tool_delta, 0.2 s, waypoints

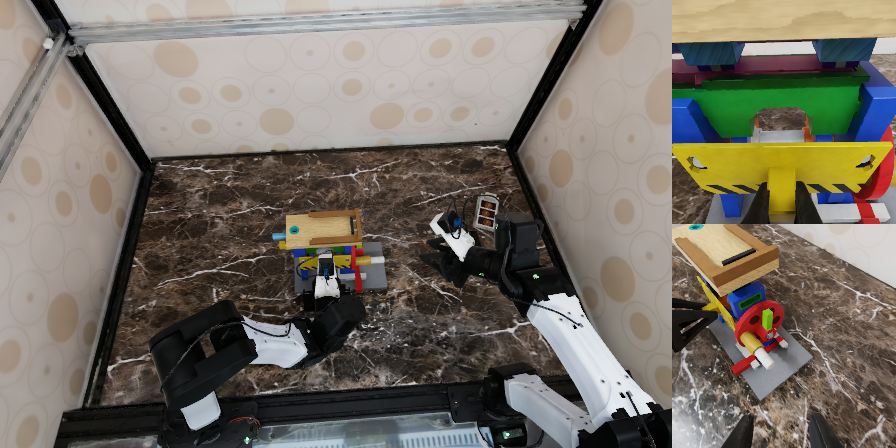R 197 727 401, -68 53 51, 60 1 80, 34. L -25 825 402, -6 27 96, 100 2 5, 16. Camera 927, 0 84 54, 100 0 0

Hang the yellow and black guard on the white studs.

R500500500500500500501 L502498497500501498484
